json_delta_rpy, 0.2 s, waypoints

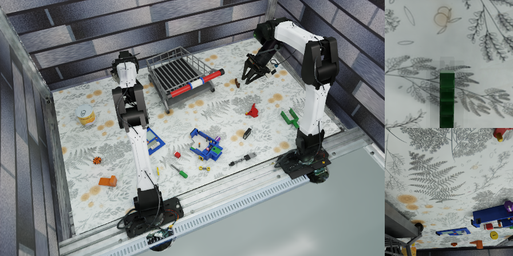R 345 -219 149, -5 56 -83, -100 -1 5, 28. L 538 242 32, 26 9 -96, 35 -94 1, 8. Camera -344 303 955, 55 -22 -81, -38 -92 0

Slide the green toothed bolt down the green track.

{"right": {"position": {"x": -3.3, "y": 1.7, "z": -2.2}, "rotation": {"roll": 0.3, "pitch": 0.1, "yaw": 0.5}}, "left": {"position": {"x": 2.4, "y": -11.9, "z": 67.2}, "rotation": {"roll": 2.0, "pitch": -7.0, "yaw": -5.8}, "grip": 0.03}}
